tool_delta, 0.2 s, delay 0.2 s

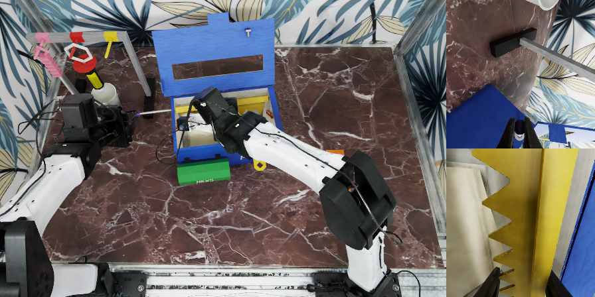R -14 738 428, -8 70 71, -9 -71 69, 49. L -246 723 408, 34 60 72, -8 -75 66, 13. Camera 867, -2 92 40, 100 2 0

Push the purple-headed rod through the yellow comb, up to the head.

R500499500500498500457 L466504520499503498487
